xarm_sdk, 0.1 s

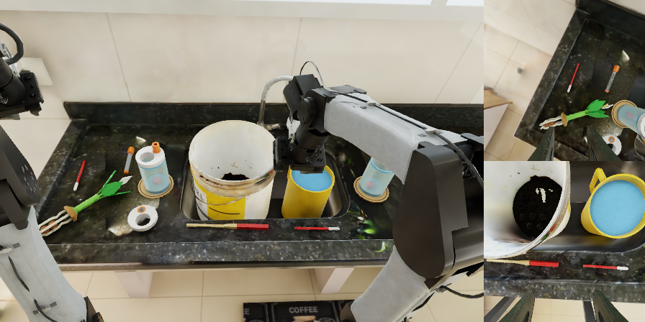R 348 -145 199, 31 7 -95, -2 -100 -8, 60. L 423 433 301, 43 21 -88, 43 -90 0, 34. Camera -120 6 702, 70 -6 -71, -4 -100 4
right.set_servo_cartesian([348.0, -145.3, 199.3, -175.0, -17.8, -3.0])
right.set_gripper_position(549)
left.set_servo_cartesian([423.3, 433.3, 300.6, -179.9, -28.9, 25.5])
left.set_gripper_position(310)

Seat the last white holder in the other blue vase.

right.set_servo_cartesian([342.6, -128.8, 211.1, -173.5, -19.9, 0.6])
right.set_gripper_position(556)
left.set_servo_cartesian([423.5, 433.2, 300.6, -179.9, -28.9, 25.5])
left.set_gripper_position(313)
